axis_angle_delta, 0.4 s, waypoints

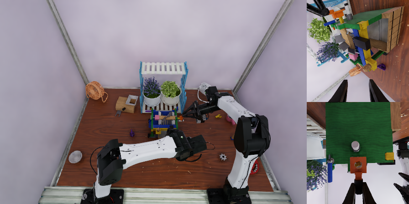R 378 -119 167, -1 88 -47, -100 -1 1, 12. L 249 -17 197, 79 18 -58, -61 26 -75, 34. Camera -115 58 882, 64 0 -77, 0 -100 0

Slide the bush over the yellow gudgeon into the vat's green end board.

right position: 0.3 0.9 0.3; rotation: -0.11 0.38 -0.92 0.8; gripper: 0.0
left gripper: 3.4
